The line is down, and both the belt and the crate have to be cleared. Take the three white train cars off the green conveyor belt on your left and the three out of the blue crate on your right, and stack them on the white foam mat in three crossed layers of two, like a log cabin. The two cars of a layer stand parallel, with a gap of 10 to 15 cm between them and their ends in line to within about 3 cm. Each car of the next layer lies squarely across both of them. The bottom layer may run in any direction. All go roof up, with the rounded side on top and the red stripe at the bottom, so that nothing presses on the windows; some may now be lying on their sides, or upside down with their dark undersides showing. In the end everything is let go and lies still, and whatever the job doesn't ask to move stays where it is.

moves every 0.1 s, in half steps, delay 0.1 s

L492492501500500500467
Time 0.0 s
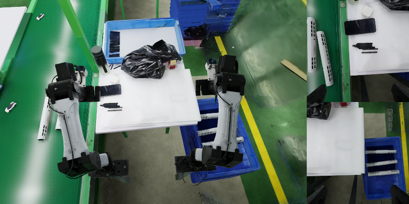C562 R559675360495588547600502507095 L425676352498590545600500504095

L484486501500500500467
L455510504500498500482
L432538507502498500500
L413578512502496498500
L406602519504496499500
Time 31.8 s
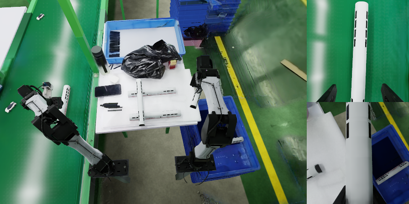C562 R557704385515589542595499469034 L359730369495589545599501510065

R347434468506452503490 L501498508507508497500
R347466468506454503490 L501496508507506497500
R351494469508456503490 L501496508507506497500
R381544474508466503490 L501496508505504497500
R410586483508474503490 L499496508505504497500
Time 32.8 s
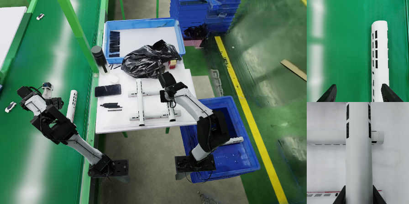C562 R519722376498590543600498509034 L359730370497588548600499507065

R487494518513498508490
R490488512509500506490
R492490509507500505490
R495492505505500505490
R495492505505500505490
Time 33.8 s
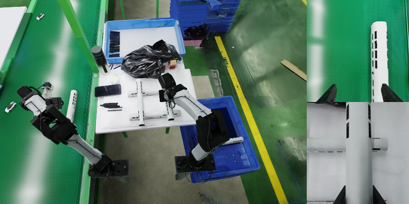C562 R518723379496588547600500510034 L359730370498588548600499507065

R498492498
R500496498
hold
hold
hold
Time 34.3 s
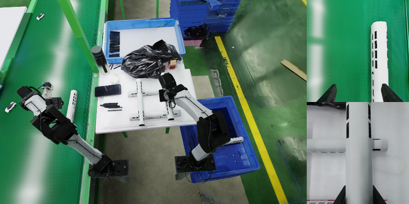C562 R518722378495587548599501510034 L359730370498588548600499507065

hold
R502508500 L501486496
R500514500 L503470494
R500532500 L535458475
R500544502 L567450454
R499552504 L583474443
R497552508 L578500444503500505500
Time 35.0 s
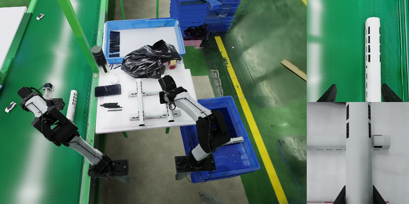C562 R518727377495588548599500510034 L366726364499589546600497507065

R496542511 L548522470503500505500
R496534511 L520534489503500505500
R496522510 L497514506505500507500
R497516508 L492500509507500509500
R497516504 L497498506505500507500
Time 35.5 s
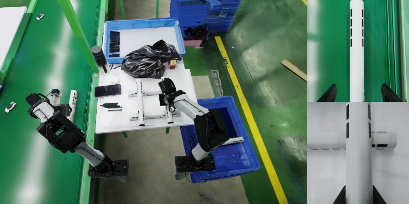C562 R518731378494587549599501510034 L372730360499588547600497507065

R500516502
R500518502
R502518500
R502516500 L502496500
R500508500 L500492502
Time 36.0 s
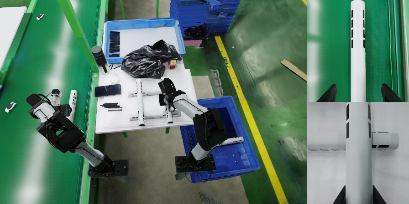C562 R518733378494587548599501510034 L373732360499588547600498506065

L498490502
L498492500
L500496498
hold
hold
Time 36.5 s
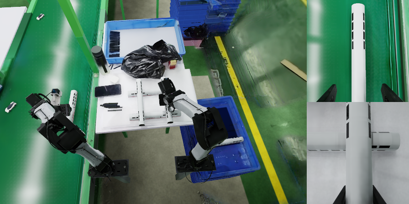C562 R518733379494587549599501510034 L372730360497588548600500506065

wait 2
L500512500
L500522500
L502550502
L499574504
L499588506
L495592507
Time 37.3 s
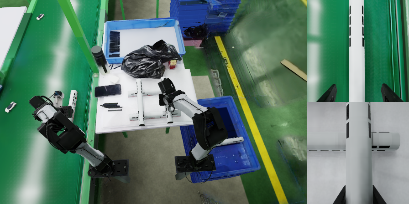C562 R518733379494587549599501510034 L374738359498588548600499506065

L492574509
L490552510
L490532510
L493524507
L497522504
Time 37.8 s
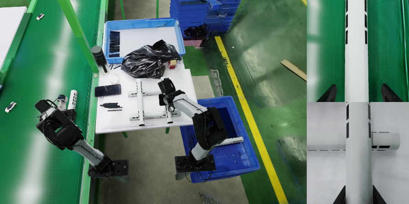C562 R518733379494587549599501510034 L373745360496587549600501506065

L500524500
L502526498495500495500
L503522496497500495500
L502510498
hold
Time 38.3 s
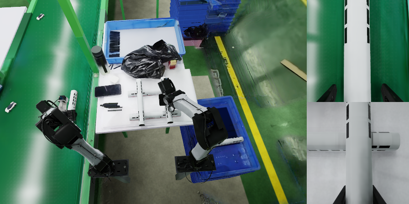C562 R518733379494587549599501510034 L373748360497588548600499507065

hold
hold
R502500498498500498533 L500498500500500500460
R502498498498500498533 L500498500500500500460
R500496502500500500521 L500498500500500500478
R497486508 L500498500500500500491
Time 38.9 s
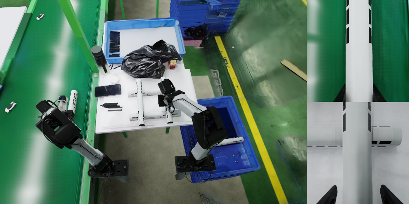C562 R518735377496589545599499510065 L373748360497588548600500507034

R496468511508500503500 L500484500500500500491
R494452513508500503500 L500470500500500500492
R500408510508500503500 L502428500
R509370508510500504500 L506388501
R560378484510508504500 L540358513502510502490
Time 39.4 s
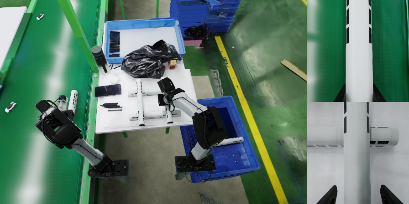C562 R518728378496589545599499510065 L373745360499589546600498507034

R611408458508516503500 L575346525504518503490
R651468434502528500500 L619376530500534500490
R652512426498534500500 L639408528496546497490
R640538430496538499500 L644436524494554497490
R632540439500542500500 L644444524496558497490
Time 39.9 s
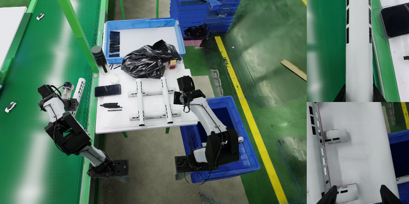C562 R546721367507589546599500487065 L393724368508588546599499485034

R630538449506544501500 L643444528502562498490
R631534455510546502500 L645440533506564499490
R632532462514546500500 L644440535508564499490
R631532467514544498500 L646442535508564499490
R629534469515542496500 L647446533507564497490
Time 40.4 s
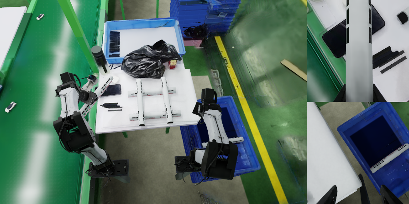C562 R575732353522591536587498450065 L421718375525589538585499447034

R631534471515542494500 L645456533505564497490
R630546475515542494500 L643466532501564496490
R630556477513540494500 L643472528499564496490
R623572482514540492500 L643470528499564496490
R622578488516542489500 L642466526499564496490
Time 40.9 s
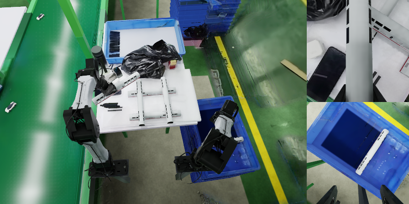C562 R602749340533592523561498421065 L453711385539588525553501415034

R612592495516544487500 L642466524499564496490
R608598498517546483500 L643470520497564495490
R597606504518550479500 L642478514495558495490
R590612509518554477500 L640486510493552495490
R577616515518550475500 L617502502490538496490
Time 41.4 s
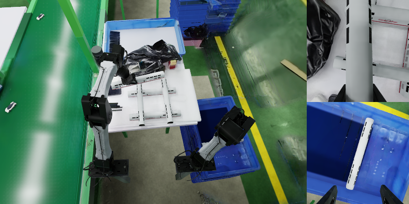C562 R613778333536593508536495407065 L482708395546588512519504402034

R572616520518546475500 L598514496490526496490
R568592530521534473500 L557522487489514496490
R559576532521526473500 L529522485490506496490
R550544531520516475500 L510510488492502497490
R540526527516510480500 L504502490495502495490
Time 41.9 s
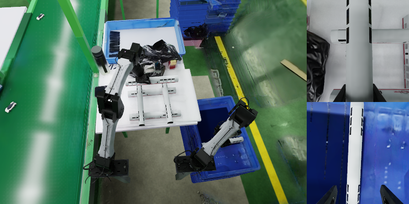C562 R618801334542591504519496402065 L492713395546589504510499400034

R533502522513506484500 L503490494
R527490519511504486500 L503490496
R520488514508504489500 L505490495
R515490509506502491500 L505490495
R511492506503502492500 L503490494
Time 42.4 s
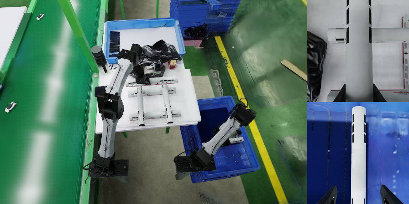C562 R621801336545589507517499401065 L492713394547588504510499400034

R511492504503502492500 L503492496
R508494501 L500492498
R504496501 L498494498
L498494500
L496494501
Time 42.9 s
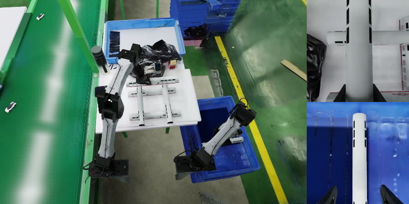C562 R622800336548587508516500401065 L493712394548587503509498400034

L498494502
L498496500
L500494500
hold
hold
L500496500
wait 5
R500512498 L500504500
R500522498 L500510500
R502548498 L500530498
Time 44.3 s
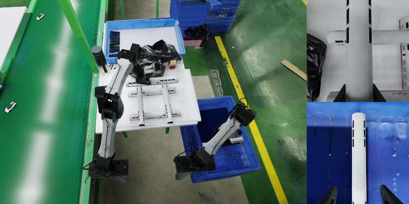C562 R621802335547588507516499401065 L493712394548587503509498400034

R510566504 L500546500
R515570509 L501552504
R516564511505498497500 L504550511
R518540513505498495500 L504536511506500499490
R518524513507498495500 L504522511506500499490
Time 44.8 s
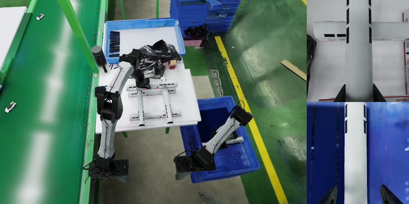C562 R620817334546588506516498401065 L492722393548588501509496401034

R514508511505498495500 L503510509506500499490
R513502508505498497500 L501510506
R511500508 L500510502
R509498508 L500510502
R507500505 L500510500
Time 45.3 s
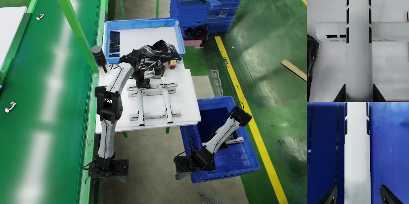C562 R621818335548588507515499401065 L493722394549587503509498400034

R507500505 L500510500
R505500505 L500510500
R503500505 L500510500
L500508500
L500508500
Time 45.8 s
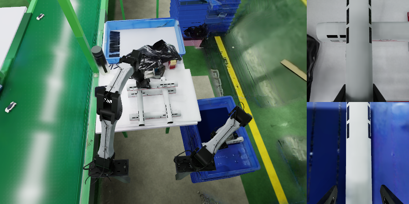C562 R622818336548587508516500401065 L493722394549587503509499400034

L500508498
L500508500
L498508500
L498508500
L498508500
L500506498
L500506498
L498506498
L498506500
L498506500
L498506498
L498506498
L500506498
L498504498
L498504498
L498504500
L500504498
R500500500500500500460 L498502498500500502533
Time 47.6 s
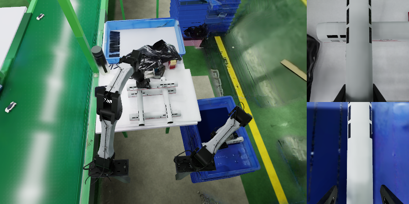C562 R622818336548588508517500401065 L493722394549587504509499400034

R500500500500500500460 L498500498500500502533
R500500500500500500478 L500496502500500500521
R500500500500500500492 L501490504
R500484500500500500492 L503476507
R500468500500500500492 L503460507
R502422502 L499424504
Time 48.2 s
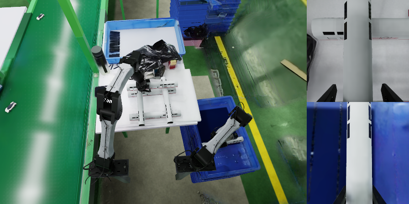C562 R621817335547588507517499401034 L492722394548588502509498400065

R507380507 L492392499
R516338515503488494490 L448392471502494498500
R517324517505478495490 L401412439498488500500
R509330510500460500490 L361444412494480501500
R497342504497446504490 L350434416504478499500
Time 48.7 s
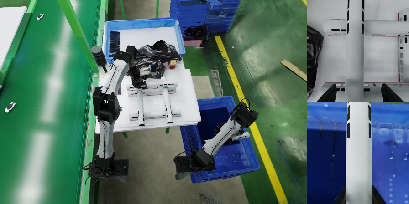C562 R624788336550586514523502403034 L480713387546589501516493401065

R486360502493432507490 L358432425515480496500
R474372500490420509490 L367440433519482497500
R461382502488412510490 L369456433517482497500
R453386502488408510490 L367462433517482497500
R443384511492406509490 L373462434517484497500
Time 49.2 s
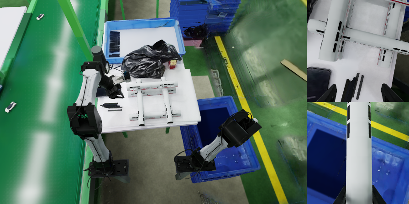C562 R626759336542585530559500419034 L449708371544589510534493406065

R438378516494406509490 L379460433515486496500
R420380519494406509490 L405462439513494496500
R404384518496406510490 L426464443511500496500
R382394516496406511490 L459468455509506495500
R370402514498406512490 L480468464509508495500
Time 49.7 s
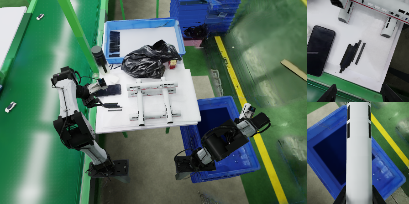C562 R618736339522587545591497460034 L425707361542589517544497410065

R357414516498408510490 L500466476509508495500
R349420519500408510490 L509468485507506495500
R336430521500408510490 L512468490507504495500
R337436519503410509490 L514468492507502495500
R337446517503412509490 L511468494509500495500
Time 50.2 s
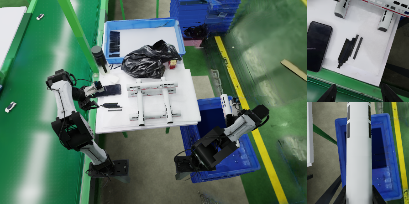C562 R592722343492589546598500518034 L424706358543589516541497409065

R337452515505414509490 L511468494509500495500
R341456516505416507490 L509470495507500497500
R343456514505418507490 L507478497
R348454513505420507490 L504486503
R350454509505422507490 L499494504
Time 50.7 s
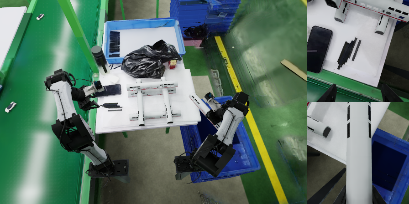C562 R564717349469589534574500567034 L425703357545588518541498409065

R353456508503424509490 L499496504
R355460506500426510490
R357462506498426510490
R359462505498426510490
R355460504498428510490
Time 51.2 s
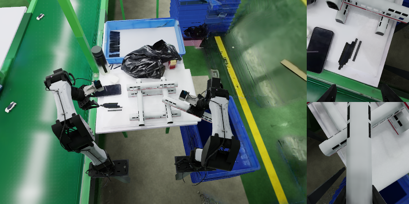C562 R539712353457589516535500593034 L425702358545587519541499409065

R353460504498430510490
R348464501499440508490
R346468500497448508490
R363484497497464508490
R384496501495480507490
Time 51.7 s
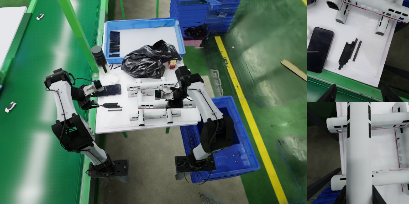C562 R509709357453588497493500600034 L425702358545587519541499409065

R426508496495494507490
R454508498497500508490
R474498498499502508490
R485496491497502506490
R488496486495500505490
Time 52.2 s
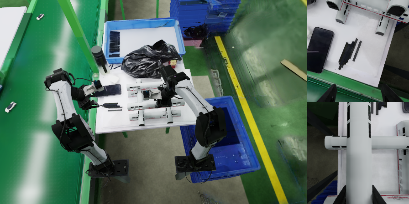C562 R500712358453588496491500600034 L425702358545587519541499409065

R491496482493498503490
R491496482493498503490
R491496482493498503490
R491494482493498503490
R494494487495500503490
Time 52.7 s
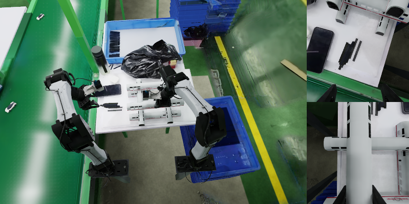C562 R500712358452588495490500600034 L425702358545587519541499409065

R496494489
R499496492
R499496494
R501496496
R500494498
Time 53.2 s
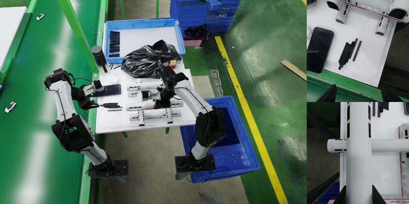C562 R499712356451587493490502600034 L425702358545587519541499409065

R500494500
R500496500
R502496500
hold
hold
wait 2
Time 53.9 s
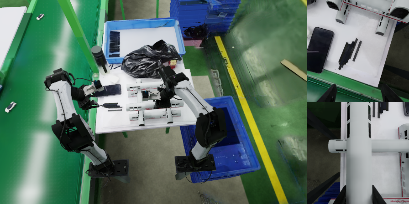C562 R499712356451587494490502600034 L425702358545588519541499409065

hold
R500508502
R500514502
R500532502
R499544506
R497548508
R496544513
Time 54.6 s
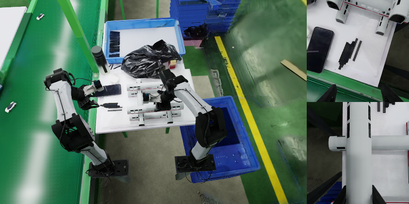C562 R500718354452588491490505599034 L425702358544588519541499409065

R493532517506500503490
R493522517506500503490
R495514515
R496512511
R496510510
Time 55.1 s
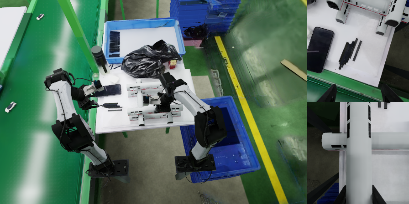C562 R500722355452587493490503600034 L425702358544588519541499409065

R497508508
R499508508
R499508506
R499508506
R497508504
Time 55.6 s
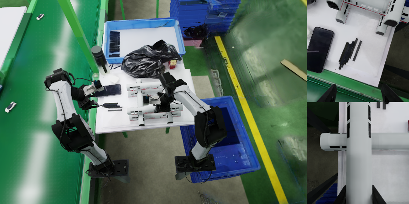C562 R499722356451587494490502600034 L425702358544588519541499409065

R500508502
hold
hold
hold
R500500500500498500533
R500498500500498500533
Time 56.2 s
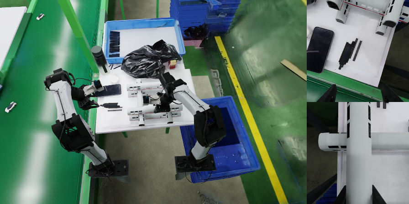C562 R499723356451587493490503599054 L425702358544588519541499409065

R500498500500500500522
R500494500
R500478500
R502462500
R515422505
R532388505502504500500
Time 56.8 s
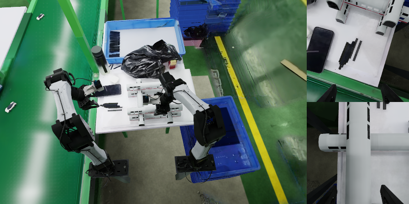C562 R499720356451587493490502599065 L425702358544588519541499409065

R586394508500516498500
R635416505498528498500
R671448498495536495500
R675460497496536497500
R665468497498532498500
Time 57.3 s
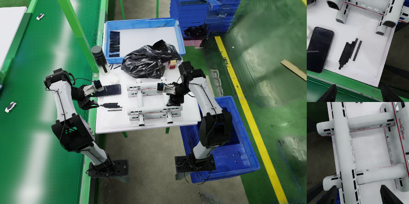C562 R528707364451587506516503599065 L425702358544588519541499409065

R656470500500530498500
R632470500502520498500
R609474500500514498500
R574484496
R546488490
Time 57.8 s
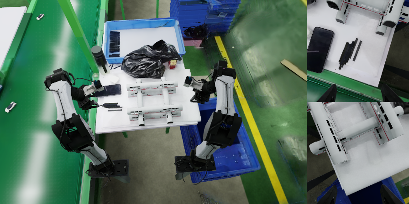C562 R552704368453587516533501594065 L425702358544588519541499409065

R521488485498494502500
R507486483
R500488486
R498488488
R500488488
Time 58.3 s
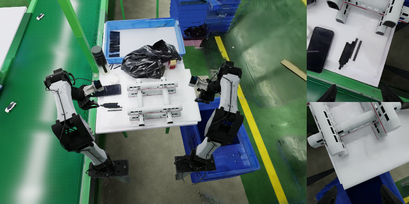C562 R555704367452587514530501595065 L425702358544588519541499409065

R500488488
R500490490
R499492492
R501496494
R500496498
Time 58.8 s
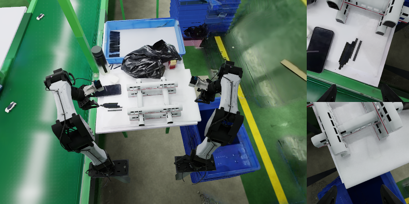C562 R555703366452587513530503595065 L425702358544588519541499409065

hold
hold
hold
hold
hold
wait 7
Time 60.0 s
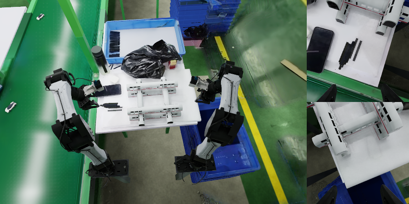C562 R555702366452587513530502595065 L425702358544588519541499409065

hold
hold
hold
hold
hold
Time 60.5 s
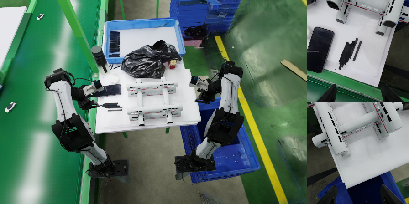C562 R555702366452587513530502595065 L425702358544588519541499409065

done
